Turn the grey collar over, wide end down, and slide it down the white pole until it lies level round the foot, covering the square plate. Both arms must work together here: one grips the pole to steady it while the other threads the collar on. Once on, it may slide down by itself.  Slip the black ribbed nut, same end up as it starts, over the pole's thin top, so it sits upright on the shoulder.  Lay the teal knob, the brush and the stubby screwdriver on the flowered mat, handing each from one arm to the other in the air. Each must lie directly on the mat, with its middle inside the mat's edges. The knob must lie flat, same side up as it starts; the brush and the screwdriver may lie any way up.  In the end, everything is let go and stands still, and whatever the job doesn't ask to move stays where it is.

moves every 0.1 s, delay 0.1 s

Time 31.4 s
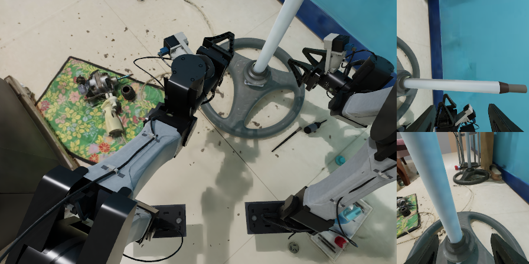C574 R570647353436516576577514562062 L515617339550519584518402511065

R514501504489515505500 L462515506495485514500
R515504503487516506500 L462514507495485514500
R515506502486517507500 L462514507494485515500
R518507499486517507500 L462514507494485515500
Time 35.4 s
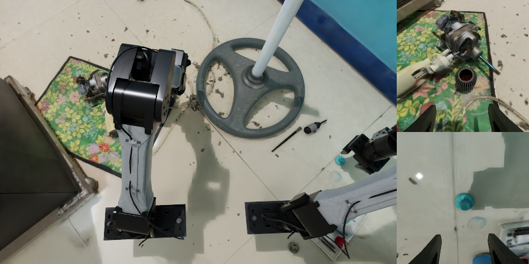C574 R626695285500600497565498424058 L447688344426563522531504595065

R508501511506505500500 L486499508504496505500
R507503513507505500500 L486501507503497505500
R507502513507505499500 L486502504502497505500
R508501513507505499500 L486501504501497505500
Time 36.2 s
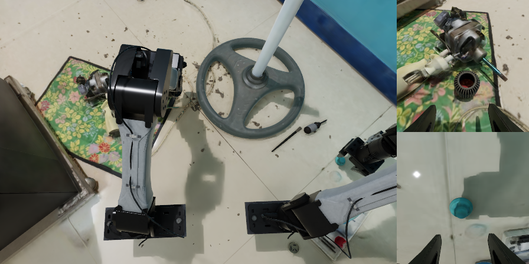C574 R626701284499600494565496424058 L444693346424561522529502596065

R507494514508505499500 L490496502500498504500
R506493513508505499500 L491495503500498504500
R505493512507505500500 L491494503501497504500
R505493512507505500500 L491494503501497504500
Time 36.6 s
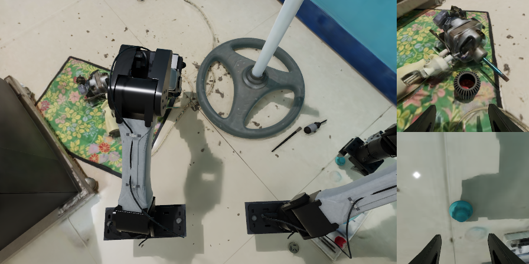C574 R627702284500600495565496424058 L443693346424561522530503595065

R505493512507505500500 L491493502501497504500
R505493512507505500500 L491494502501497504500
R505493512507505500500 L492494502501497503500
R504493511507505500500 L492494502501497503500
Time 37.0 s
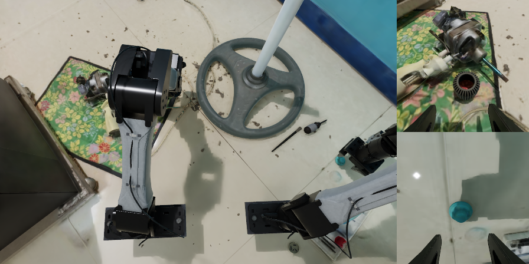C574 R627702285500600495564496423058 L443693346423560522530503595065

R503494510506503500500 L492494502501497503500
R503494508505502500500 L492494502502497503500
R503494507504501499500 L492494502502497503500
R503494507504501499500 L492494502502497503500
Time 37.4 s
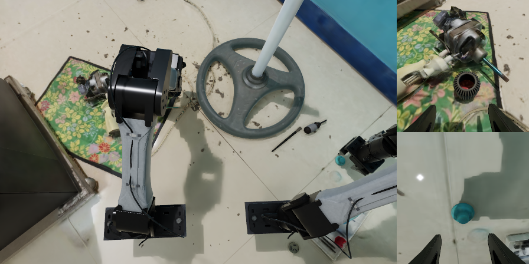C574 R627702285499600497562499422058 L443693346423560522530503595065

R503494506503501499500 L492494502502497503500
R503494506503501499500 L492494502502497503500
R503494506503501499500 L492494502502497503500
R503494506503501499500 L493494502501498503500
R503494506503500499500 L495496502
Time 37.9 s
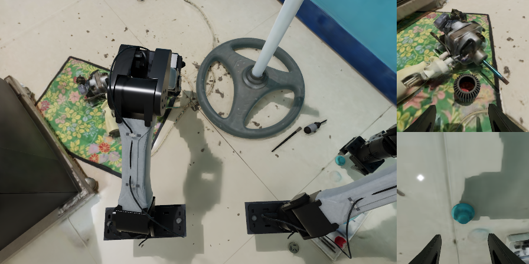C574 R627702286499600498562499421058 L442693347422559522529503596065

R504494506503500499500 L497498500
R504494506503500499500
R504494505503500499500
R503495505
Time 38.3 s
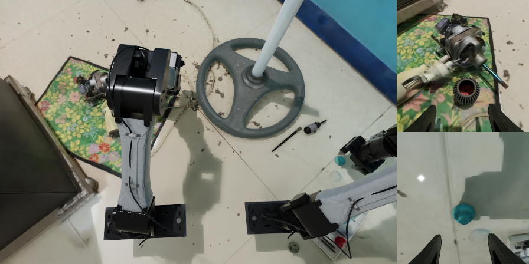C574 R627702286499600498561499421058 L442692347421558521528503596065

R503495504
R503495504
R503495504
R503495504
R503495504
R503495504 L496506502
R503495504 L492513505
R503495503 L489517507
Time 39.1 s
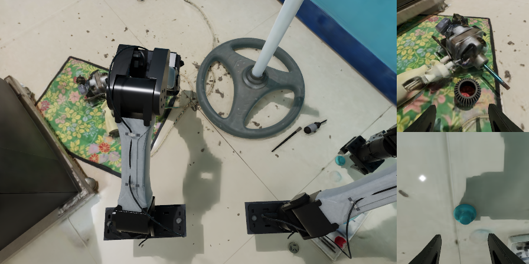C574 R627701286498600499561501421058 L441693347421558521527503596065

R503495502 L488518507500501501500
R503496502 L490516508
R502497502 L492514507
R502497501 L494511506
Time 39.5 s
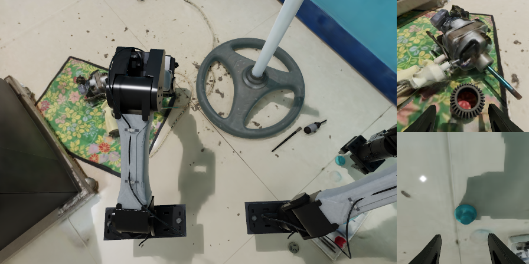C574 R627701287498600500561501421058 L437699348420557521526502596065

R502497501 L497506505
R502497501 L498504505
R502497501 L498504506
R502497502 L497506506
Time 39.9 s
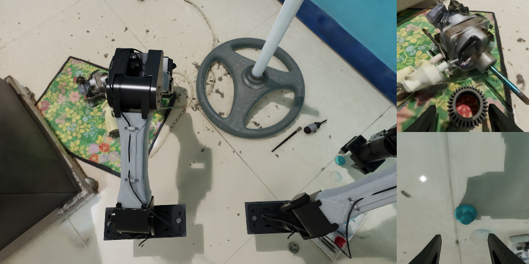C574 R627701287499600500561501421058 L435702349420557520527503596065

R502497501 L496507505
R501498501 L496508505
L498506505
L500503505
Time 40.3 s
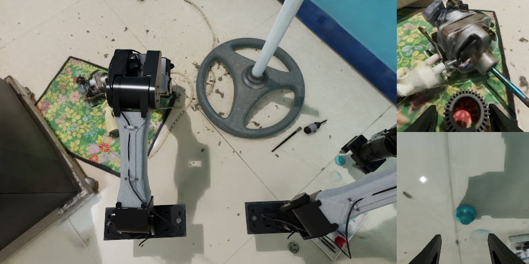C574 R628701287499600500561501421058 L433704350420556520526503596065

L502501504
L502500504
L502500504
L502500504
L502500504
L502500504
L502500504
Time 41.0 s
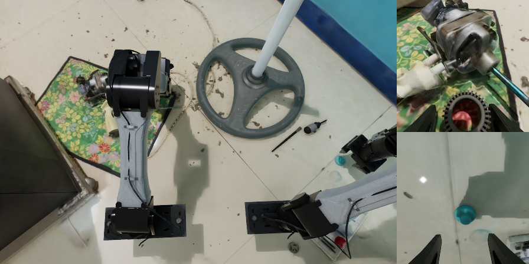C574 R628700287499600501561501421058 L433704350420556520527503596065

L502501503
L502501502
L502501502
L502501502
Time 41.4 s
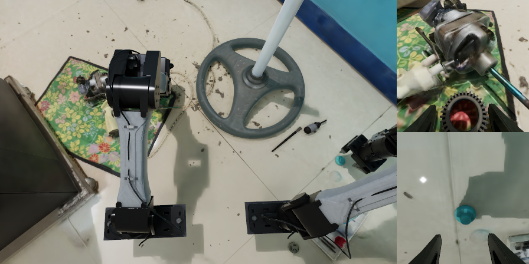C574 R628700287499600501561501421058 L433704351420556521527503596065

L502501502
L502501501
L502501501
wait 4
L501501501500500500494
L501500500500500500494
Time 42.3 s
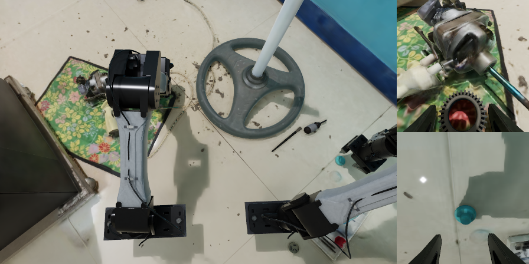C574 R628700287499600501561501421058 L433704351420557521527503596064

L501500500500500501488
L500501499500500501488
L500501499500500500488
L500501499500500501488
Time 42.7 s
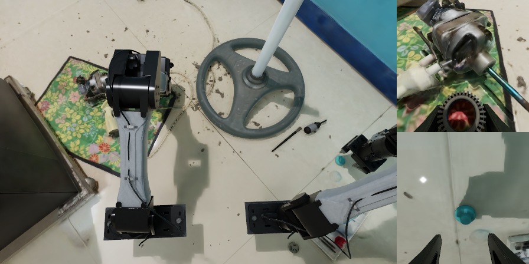C574 R628700287499600501561501421058 L433704351420557521528502596049

L500501499499500501488
L500501499499500501494
L502497498499500501494
L504492497499500501494
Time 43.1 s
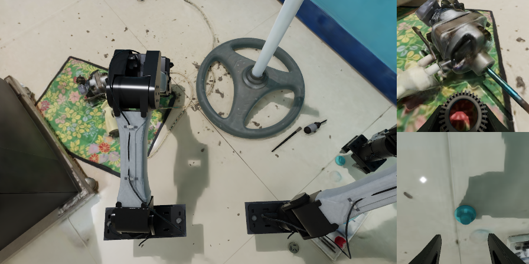C574 R628700287499600501561501421058 L433704352420557522528502596046

L509479496499500500504
L513466495
L522449497503502500500
L530435504507504500500
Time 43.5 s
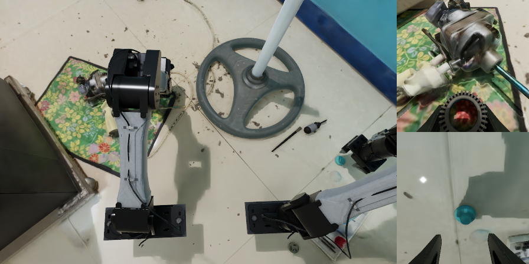C574 R628700287499600501561501421058 L434702348420558517528509596046

L536427506509509500500
L539428504509513501500
L542431500507518501500
L545433499504523502500
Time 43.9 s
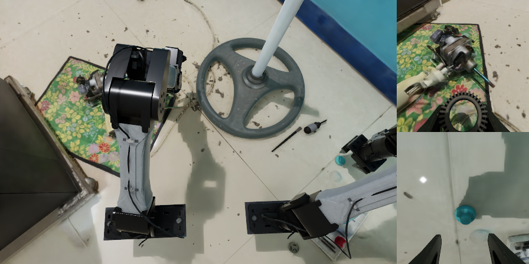C574 R628700287499600501561501421058 L447680349424556532540501592046

L546433498502525502500
L547434498501527502500
L547435498501527502500
L547437497501528502500
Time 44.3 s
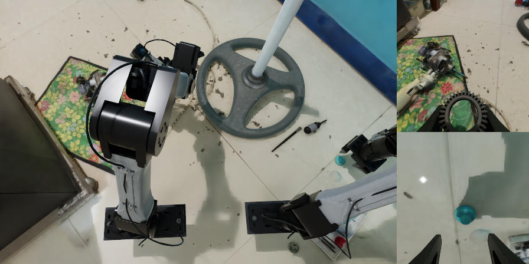C574 R628700287499600501561501421058 L460663349433554551560498580046

L548439496501528502500
L548440495501528503500
L549440494501528503500
L549441493501528503500
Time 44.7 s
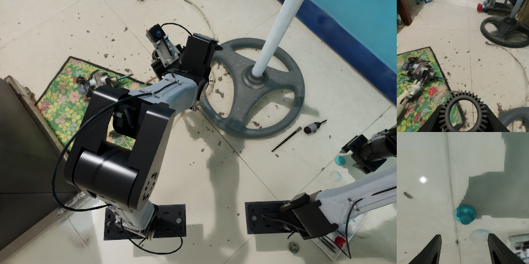C574 R628700287499600501561501421058 L477641350452551572582496558046

L548442492501529502500
L549439494502529502500
L552435496503529501500
L554430498504530500500
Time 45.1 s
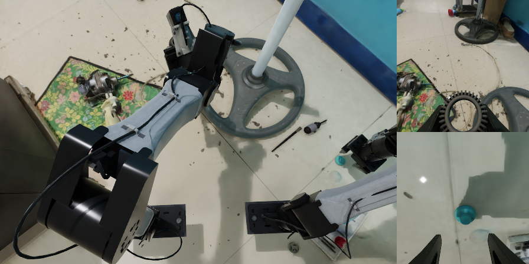C574 R628700287499600501561501421058 L489627348469551581593499536046

L554429497505530499500
L554429495505530499500
L555429494505530499500
L555428492506530499500
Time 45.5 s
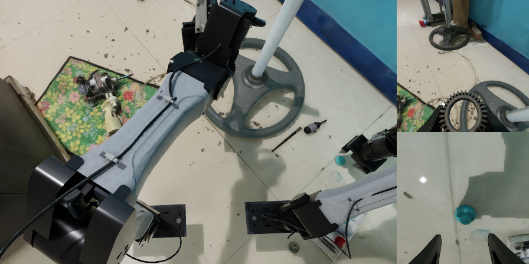C574 R628700287499600501561501421058 L504609349492549587600499509046

L554427491506531498500
L554428490506531498500
L555430489505531499500
L557435489505531500500
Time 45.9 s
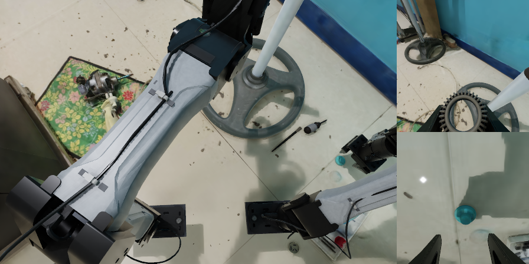C574 R628700287499600501561501421058 L519587349517545587598499482046

L558444491503531500500
L557448491503531500500
L553456496503527500500
L549464499503524499500
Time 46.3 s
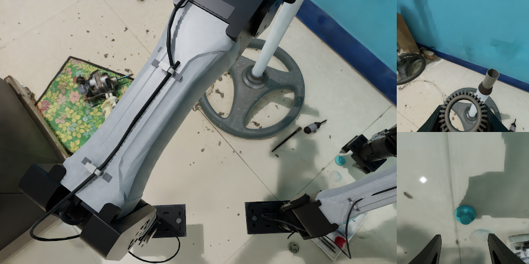C574 R628700287499600501561501421058 L534569349539544581590500456046

L542481506502517499500
L534493509501512499500
L527500508500508499500
L522500505500506499500
